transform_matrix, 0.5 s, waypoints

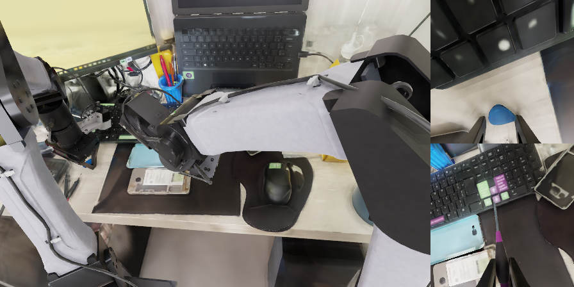R 273 87 96, 62 -1 -79, -23 -96 -17, 16. L 291 381 13, 0 0 -100, -34 -94 0, 35. Camera -85 -4 561, 63 10 -77, 10 -99 -5
right matrix: 0.753 -0.228 0.617 0.273 -0.284 -0.959 -0.007 0.087 0.593 -0.170 -0.787 0.096; gripper: 0.016
left matrix: 0.941 -0.339 -0.003 0.291 -0.339 -0.941 0.005 0.381 -0.004 -0.004 -1.000 0.013; gripper: 0.035

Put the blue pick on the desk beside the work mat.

right matrix: 0.752 -0.219 0.621 0.272 -0.285 -0.958 0.007 0.099 0.594 -0.182 -0.784 0.094; gripper: 0.012
left matrix: 0.939 -0.344 0.024 0.284 -0.345 -0.939 0.018 0.380 0.017 -0.025 -1.000 0.029; gripper: 0.044
